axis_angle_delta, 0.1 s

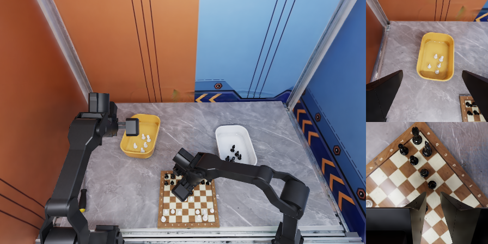R 237 34 57, 20 23 -95, 77 -64 1, 20. L 355 299 282, 65 0 -76, 1 -100 1, 86. Camera -128 55 878, 65 0 -76, 0 -100 0

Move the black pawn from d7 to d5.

right position: 0.8 0.5 0.3; rotation: 0.23 -0.17 0.96 5.4; gripper: 2.1
left position: 0.0 0.0 0.0; rotation: -0.01 0.26 0.97 0.1; gripper: 8.6
